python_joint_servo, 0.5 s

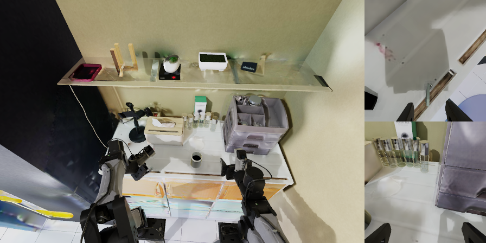R joints 6 34 9 7 -4 -2, 276 -171 95, 93 19 -31, 20 -98 0, 88. L joints 23 68 41 -49 33 64, 233 226 46, 39 -41 -82, -71 -70 2, 40. Camera -96 41 774, 66 3 -75, 5 -100 1
right.servo_j([0.106, 0.591, 0.161, 0.125, -0.078, -0.037])
right.gripper.move(0.088)
left.servo_j([0.401, 1.183, 0.718, -0.861, 0.571, 1.119])
left.gripper.move(0.040)

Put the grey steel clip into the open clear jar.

left.servo_j([0.360, 1.220, 0.673, -0.741, 0.537, 1.059])
